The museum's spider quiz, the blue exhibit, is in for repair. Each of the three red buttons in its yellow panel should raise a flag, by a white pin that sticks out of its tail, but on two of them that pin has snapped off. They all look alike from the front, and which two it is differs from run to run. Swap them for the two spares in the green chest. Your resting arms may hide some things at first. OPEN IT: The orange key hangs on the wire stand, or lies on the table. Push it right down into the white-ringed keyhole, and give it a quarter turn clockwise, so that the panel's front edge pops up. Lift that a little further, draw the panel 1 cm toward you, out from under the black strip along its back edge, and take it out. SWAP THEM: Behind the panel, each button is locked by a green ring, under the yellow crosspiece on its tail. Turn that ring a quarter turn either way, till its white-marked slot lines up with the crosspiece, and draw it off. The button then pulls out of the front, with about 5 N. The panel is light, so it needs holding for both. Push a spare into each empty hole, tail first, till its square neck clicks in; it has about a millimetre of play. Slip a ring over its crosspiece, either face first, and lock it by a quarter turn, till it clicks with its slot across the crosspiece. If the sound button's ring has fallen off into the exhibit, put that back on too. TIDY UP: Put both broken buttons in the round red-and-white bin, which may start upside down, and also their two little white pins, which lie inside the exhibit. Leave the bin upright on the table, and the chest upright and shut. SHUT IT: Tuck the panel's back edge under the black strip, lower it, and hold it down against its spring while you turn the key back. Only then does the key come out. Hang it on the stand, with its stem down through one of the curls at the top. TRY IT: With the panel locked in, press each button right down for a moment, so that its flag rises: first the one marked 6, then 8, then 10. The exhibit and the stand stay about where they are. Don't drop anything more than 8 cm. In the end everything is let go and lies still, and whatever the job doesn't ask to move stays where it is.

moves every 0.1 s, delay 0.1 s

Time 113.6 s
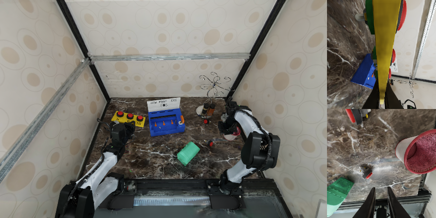C549 R595689358501600504599499487024 L450671371516534593527408529007

R454484498505490502500
R454484499505490502500
R454484500505491502500
R454482502505491502500
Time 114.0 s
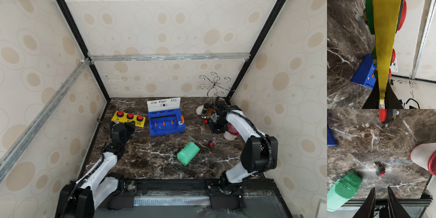C549 R580687358500600507600500501024 L450671371516534593527408529007

R454480506506491502500
R454479510506491503500
R454482510505492502500
R455488511503492502500
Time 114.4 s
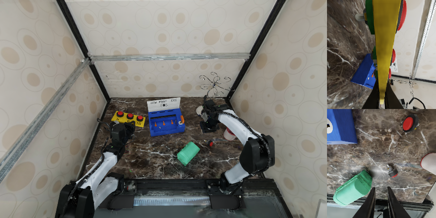C549 R565683359497599511599501513024 L450671371516534593527408529007

R455490511503492501500
R456490512503492501500
R456491514504491501500
R456492515504491501500
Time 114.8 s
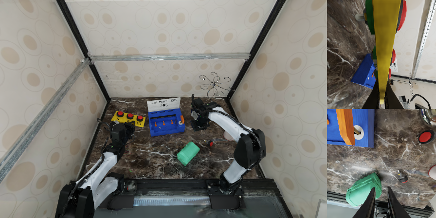C549 R550682362495599512597502524024 L450671371516534593527408529007

R457493515504491501500
R456495516504491501500
R456497516505491501500
R456498516505492501500
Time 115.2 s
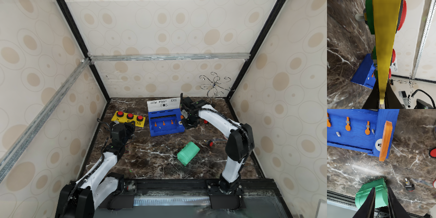C549 R536683367493599513594502534024 L450671371516534593527408529007

R456501517505492501500
R456502518505491501500
R457504518505491501500
R457506518505491501500
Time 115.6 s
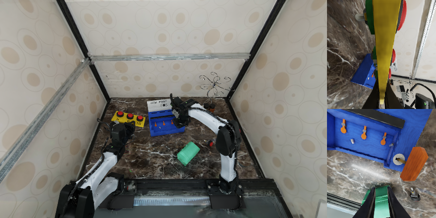C549 R523686371492599514591502542024 L450671371516534593527408529007

R456507518505490502500
R456508517505490502500
R456510517505490502500
R458511516505490502500
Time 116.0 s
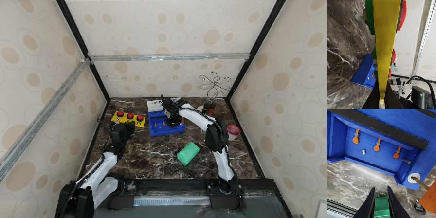C549 R512690375491599514587501549024 L450671371516534593527408529007

R462510514505491501500
R470507511505492501500
R475505509504493501500
R479502507504494501500
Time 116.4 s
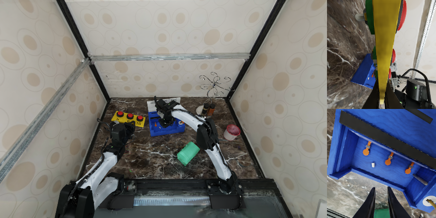C549 R500697379489598516583501555024 L450671371516534593527408529007

R480501507504495501500
R483502505503495500500
R485501504503495500500
R487501503502495500500
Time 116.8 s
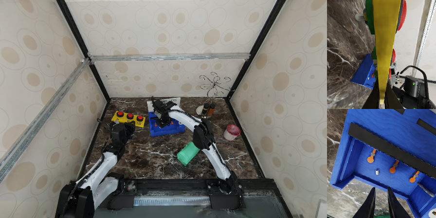C549 R496699381487598517582501558024 L450671371516534593527408529007

R488500502502495500500
R489499501502496500500
R489499500502496500500
R490499500502496500500
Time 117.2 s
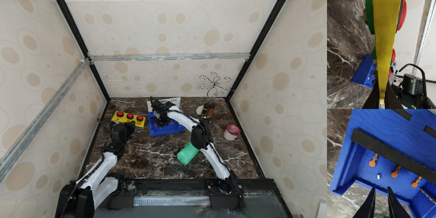C549 R493700382487598517581500559024 L450671371516534593527408529007

R491498500502496500500
R493497500502497500500
R494497500502497500500
R494496500502497500500
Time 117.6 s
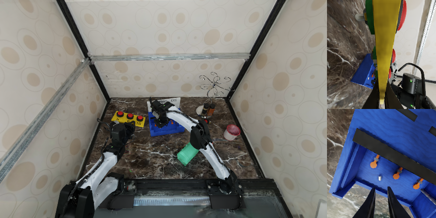C549 R493701383487598517580500560024 L450671371516534593527408529007

R493496500502497501500
R494497500
R497498499
hold
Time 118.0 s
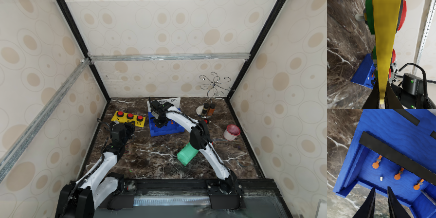C549 R491700382486597518579500562024 L450671371516534593527408529007

hold
hold
R501506503500501500500
R501512505500502500500
R502513506
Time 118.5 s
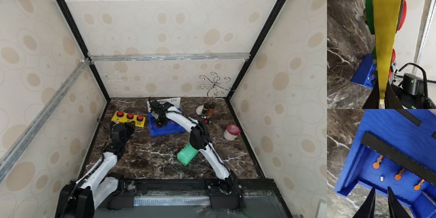C549 R491700382486597518578500562024 L450671371516534593527408529007

R502517505
R502520504
R502520504
R501519504
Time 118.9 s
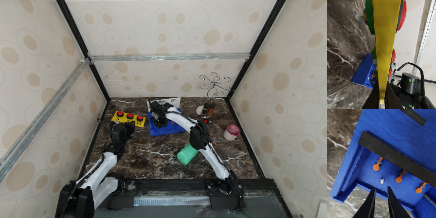C549 R491702383486597519578500562024 L450671371516534593527408529007

R502517504
R502517504
R502517504
R502515503
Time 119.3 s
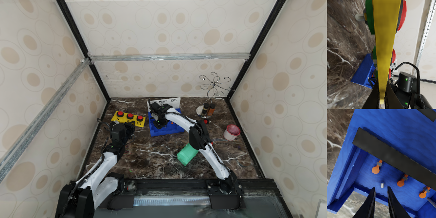C549 R490705383486597519578500562024 L450671371516534593527408529007

R502513502
R503510502
R503509502
R504509502
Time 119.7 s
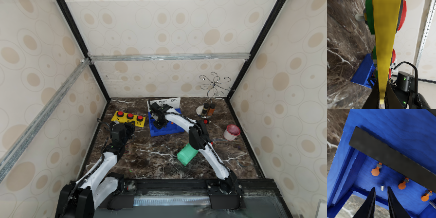C549 R490707383486597519578500562024 L450671371516534593527408529007

R504509502
R504508501
R503506501
R501502501
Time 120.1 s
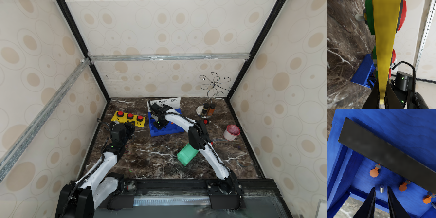C549 R490709384486597518579499562024 L450671371516534593527408529007

hold
hold
hold
R500499500500501500482
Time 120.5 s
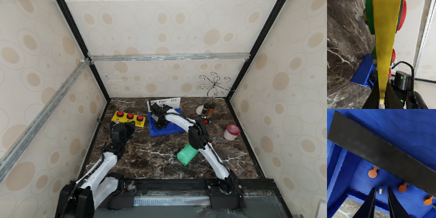C549 R491709384487597518579499562024 L450671371516534593527408529007

R500499500500501500482
R500499500500501500491
hold
hold
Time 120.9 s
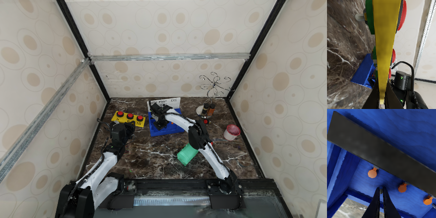C549 R491709384487597518579499561007 L450671371516534593527408529007

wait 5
R500488500501500501500
R501478499
R502464498503500502500
R504452496504500503500
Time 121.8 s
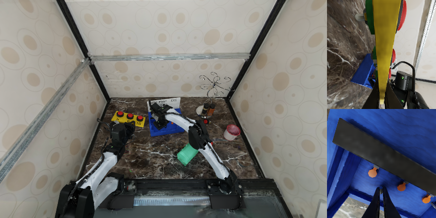C549 R491708384487597518579499561007 L450671371516534593527408529007

R515450490503503503500
R524443485503505504500
R534450480503508504500
R538462480502509504500
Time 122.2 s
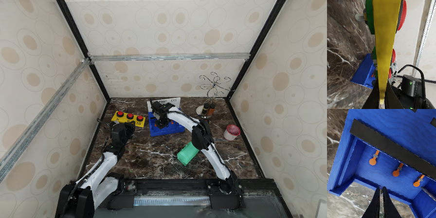C549 R495700380488598518581499559007 L450671371516534593527408529007

R540476482502511504500
R525485491502508504500
R525487493502508504500
R527485493503508504500
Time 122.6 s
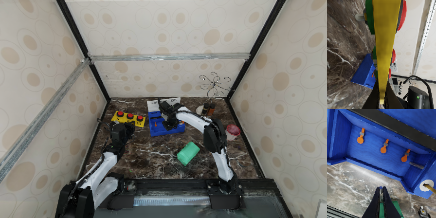C549 R508695374490598517586500551007 L450671371516534593527408529007

R536485487502509504500
R540480488502511504500
R539480491503511504500
R538483491502511504500
